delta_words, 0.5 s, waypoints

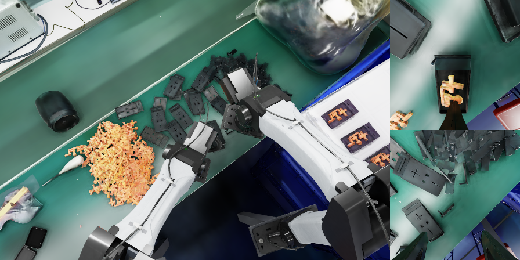R 132 691 216, 5 99 16, 97 -1 -26, 68. L -15 750 97, 2 100 6, 97 0 -25, 1. Camera 779, 0 96 28, 100 0 0

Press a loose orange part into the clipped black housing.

R right 0 open 1 L right 2 up 5 away 4 tipaway 1 open 1
